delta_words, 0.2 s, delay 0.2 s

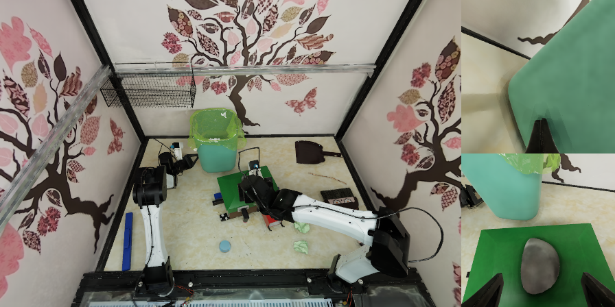R 74 695 433, -17 58 80, 98 -1 22, 83. L -185 837 689, 69 17 71, 57 -72 -39, 0. Camera 889, -1 76 64, 100 1 0

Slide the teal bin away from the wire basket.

R right 0 close 1 L right 8 up 18 tipaway 3 cw 1
